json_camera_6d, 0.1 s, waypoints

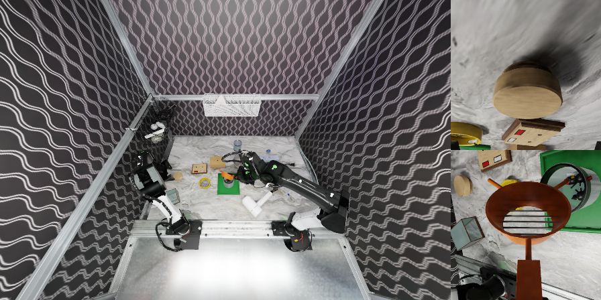R 60 151 717, -55 31 77, 80 45 39, 16. L -366 159 905, 39 43 81, -41 -71 57, 92. Camera 887, -1 -63 -78
{"right": {"position": [0.060, 0.151, 0.717], "rotation": [0.231, -0.837, 0.497, 0.800, 0.454, 0.392], "gripper": 0.016}, "left": {"position": [-0.366, 0.159, 0.905], "rotation": [-0.826, 0.556, 0.098, -0.409, -0.709, 0.575], "gripper": 0.092}}

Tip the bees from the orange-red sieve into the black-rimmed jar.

{"right": {"position": [0.073, 0.121, 0.755], "rotation": [0.264, -0.952, 0.156, 0.888, 0.303, 0.345], "gripper": 0.010}, "left": {"position": [-0.366, 0.159, 0.905], "rotation": [-0.825, 0.555, 0.105, -0.406, -0.713, 0.572], "gripper": 0.093}}
